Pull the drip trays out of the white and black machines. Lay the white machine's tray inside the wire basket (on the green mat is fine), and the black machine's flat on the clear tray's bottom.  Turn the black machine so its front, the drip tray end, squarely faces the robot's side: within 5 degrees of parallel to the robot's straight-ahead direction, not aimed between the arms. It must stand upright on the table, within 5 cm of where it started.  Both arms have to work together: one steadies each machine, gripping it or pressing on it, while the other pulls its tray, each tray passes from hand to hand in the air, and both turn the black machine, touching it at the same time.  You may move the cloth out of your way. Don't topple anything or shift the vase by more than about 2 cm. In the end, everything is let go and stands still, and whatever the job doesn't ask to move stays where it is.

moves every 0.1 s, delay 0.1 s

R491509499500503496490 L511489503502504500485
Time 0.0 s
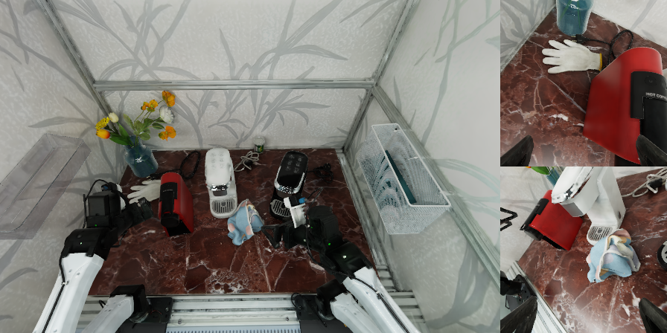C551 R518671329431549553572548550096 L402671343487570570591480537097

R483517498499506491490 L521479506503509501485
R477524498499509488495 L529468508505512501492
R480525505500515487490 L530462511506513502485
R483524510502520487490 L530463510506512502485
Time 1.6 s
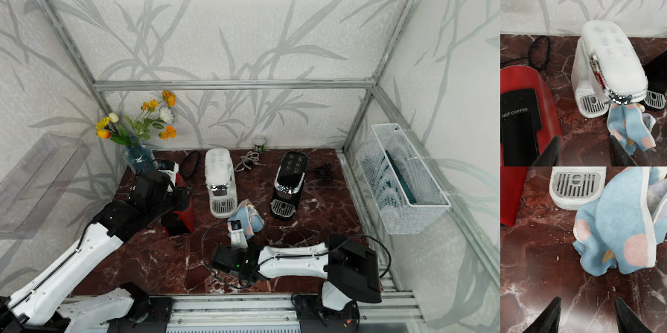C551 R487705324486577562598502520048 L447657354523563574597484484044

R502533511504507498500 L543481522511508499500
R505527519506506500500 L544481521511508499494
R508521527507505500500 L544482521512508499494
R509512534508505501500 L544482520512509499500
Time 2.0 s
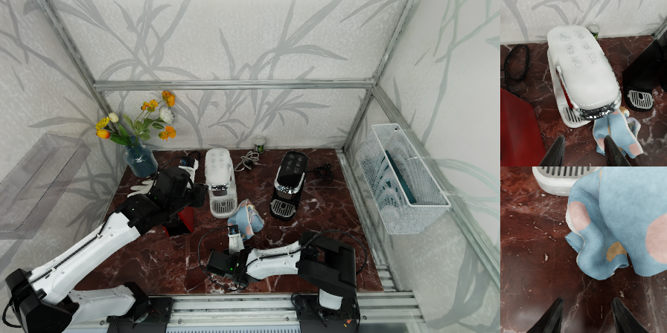C551 R488716326492577563599498515045 L461657358530561573595485473036

R509504539509504501500 L545483520511509499493
R509501540510503500500 L545482520511509498493
R511499541510502499500 L547482520511510498500
R512498542510502498500 L548483519510510498494
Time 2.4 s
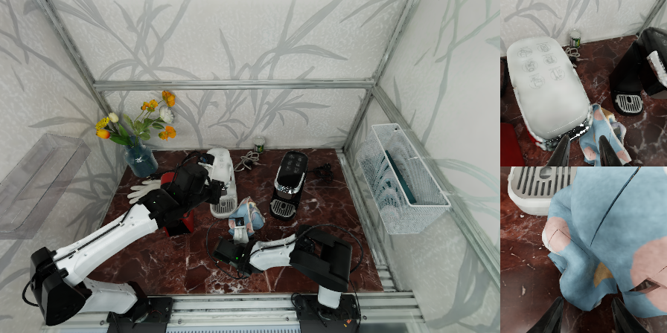C551 R491719337493574567600501510045 L475658362537558573592488463029

R512498542510502498500 L549484518510511498494
R512498542510502498500 L550484517510512498500
R511498542510502498500 L550485516509512498494
R512498542509502498500 L551485516509512498494
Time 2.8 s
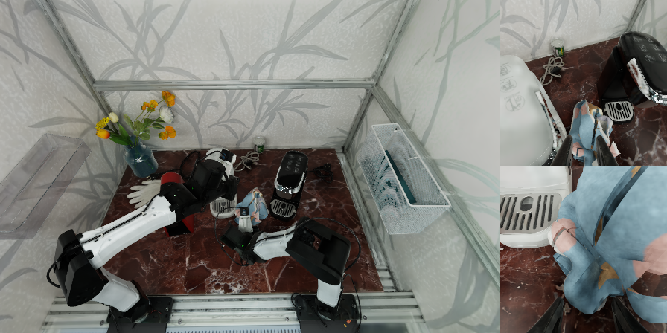C551 R495719349495569572600500507045 L489658367544555571588490453022

R511497542509502498500 L551485515509513497500
R510497542509502499500 L551487514509513498493
R508496542509502500500 L551488514509513498493
R506495543509501501500 L552488514509513498500
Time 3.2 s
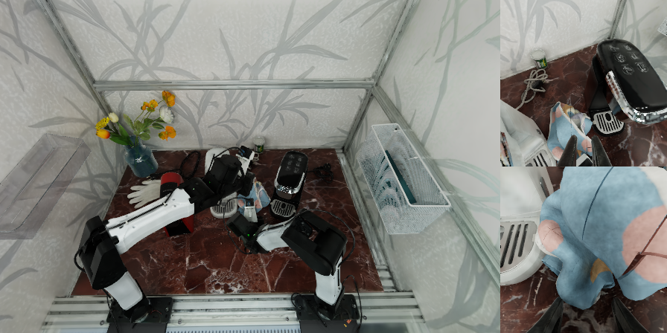C551 R500720361499565576600498502045 L503658371551552568582493444013

R504493544509501501500 L552489514508513498500
R503492544509501501500 L551489513508513498500
R503492544509501501500 L551490513508513499500
R505489518507502503500 L550492511508513499489
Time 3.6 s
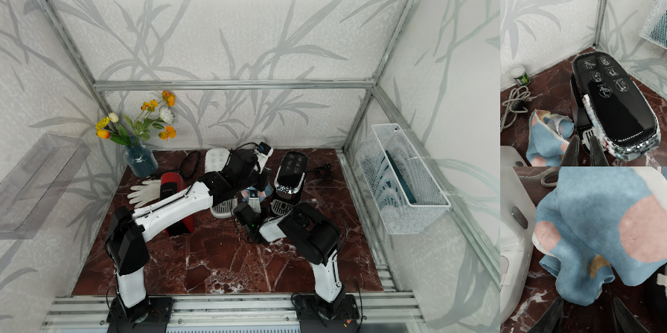C551 R504720373502560580600497499045 L518658376559549564575495434012

R507487493504503505500 L551494511507513500489
R510485473502505506500 L549498510506513501500
R512481464502506508500 L534500506504510501500
R515479463502509509500 L518503501502507502500
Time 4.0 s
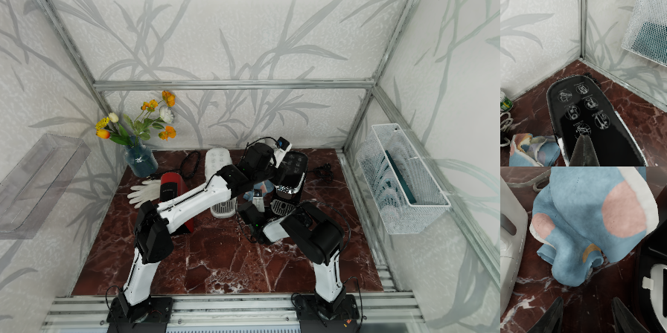C551 R508719371502559581600500497045 L533655380567543560567498426000

R519483464502511508500 L506504497501504502500
R528488467502513508495 L504499499502503501500
R534491469502514509495 L504498500502502500500
R535493474502514508500 L504498500
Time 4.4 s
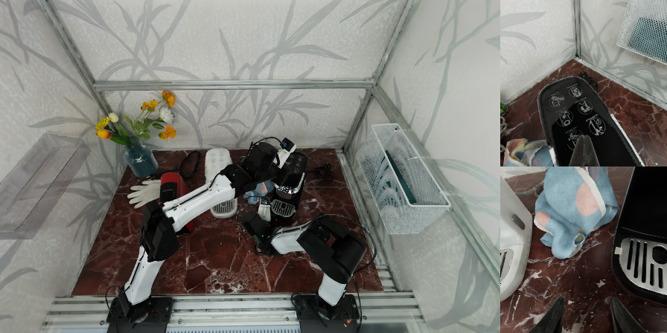C551 R513714360502558581599509491041 L535657380568545558565500424000

R537493480503514509500 L504498500
R540493483505515510500 L504499500
R543495485505515510500 L503501500
R544494491506516512495 L502502500
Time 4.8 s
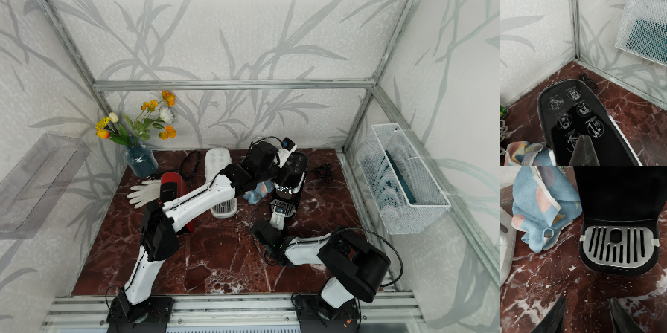C551 R524713352506558581596518480040 L536656380569544558564501423000

R540493497508515514495
R531493500508512513500
R523494505508510515500
R515493510508508516500
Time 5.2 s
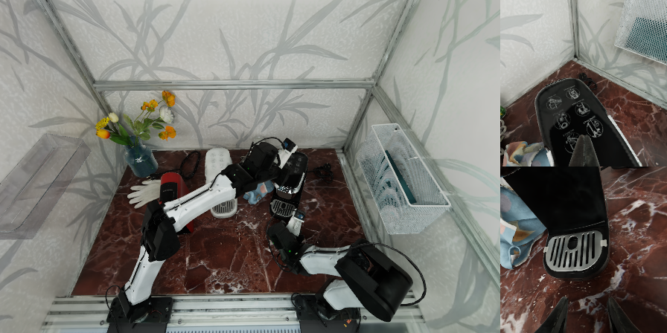C551 R537713350512555582590528468036 L536657380569544557564501423000

R513493512508507516500
R506493510507504513500
R502493510507502512500
R501494509506502511500
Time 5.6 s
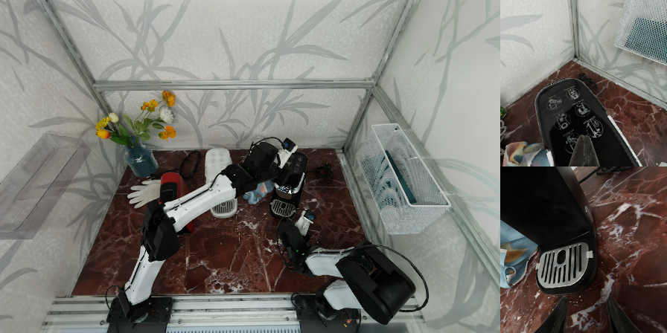C551 R542713352512553584584540463036 L536656380569544557564501423000

R504496509505502510500
R504497508505502510500
R504498508505502509500
R504497508505503509500
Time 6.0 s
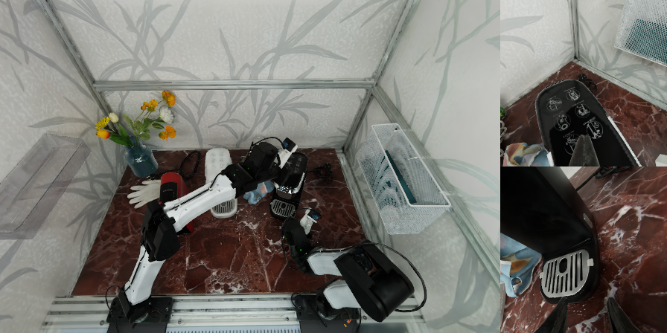C551 R544712354510551585579548462036 L536656380569544558564501423000

R502496507504502508500
R500495505504501506500
R498496503503500504500
R499498501502500503500
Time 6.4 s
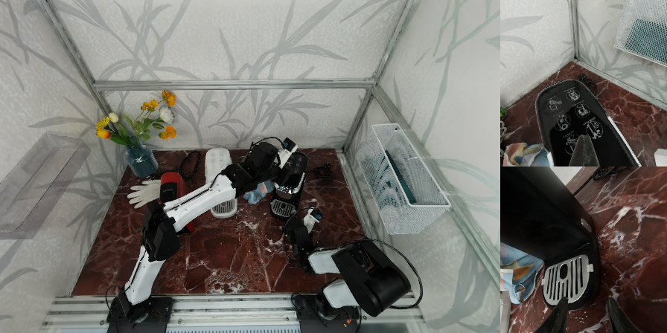C551 R545712356509550586576553462036 L536656380569544558564501423000

hold
hold
hold
hold
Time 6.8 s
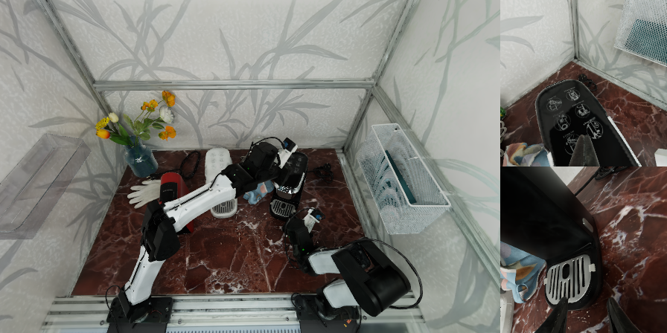C551 R545712356508549587575555463036 L536656380569544558564501423000

hold
hold
hold
R504501514500502500500 L500515500
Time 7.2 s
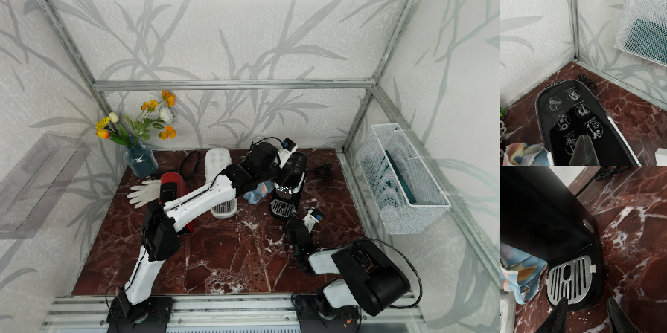C551 R545712356508548587574556463036 L536656380569544558564501423000

R508501527500503499500 L500528499
R505498527 L499526498
R500490531504501500494 L499510499
R499488530504500500494 L498505498
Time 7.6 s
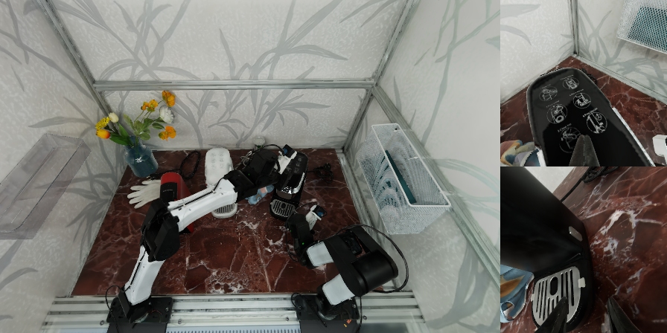C551 R549715361512551585572554457034 L537664380569544557564501423000

R501492530 L497508497
R501493522 L496508496
R498498515502499499500 L495512495498500503500
R496503511 L494516495497500504500
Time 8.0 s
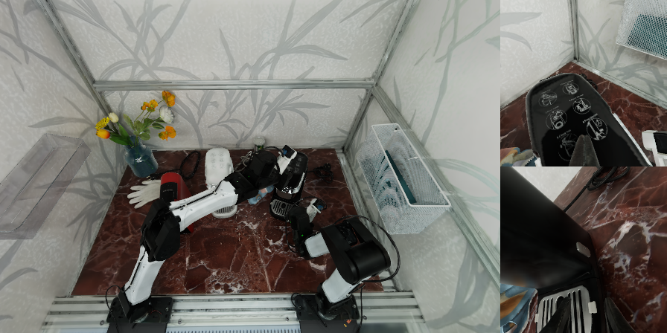C551 R550714367514550586571555456030 L538664381571540559564501423000

R496505511 L494519495497500504500
R496499511503499499500 L493519495496500505500
R496495511504499500500 L493519494495500506500
R497495512505499500500 L493519494495500507500
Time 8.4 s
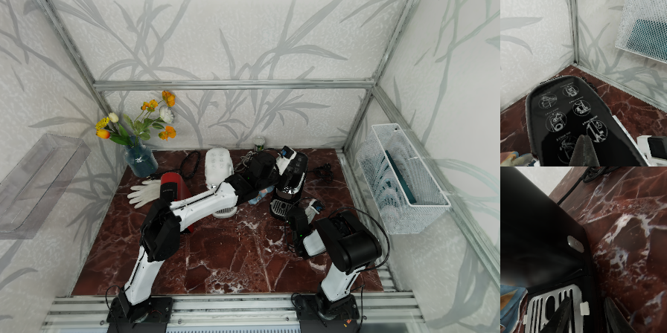C551 R550718368514552585571554455030 L538664381572536559564500423000

R497499511504499500500 L492519494494500507500
R497501510503499499500 L493519494494500507500
R497499510503498499500 L493519494494500507500
R497495510503498499500 L493519494495500507500
